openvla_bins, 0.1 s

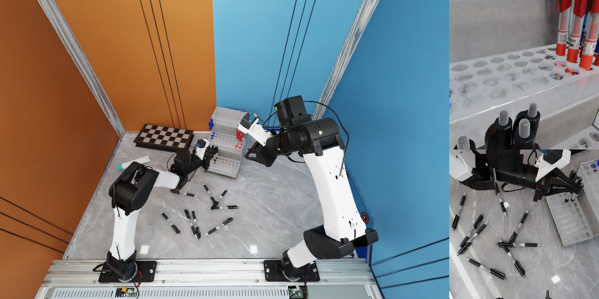R 81 12 619, -57 21 80, 56 -62 56, 27. L -55 10 963, 71 -45 53, 70 53 -48, 10. Camera 878, 0 -65 -76

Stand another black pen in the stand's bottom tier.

128 128 128 128 128 128 74 128 128 127 128 128 128 7
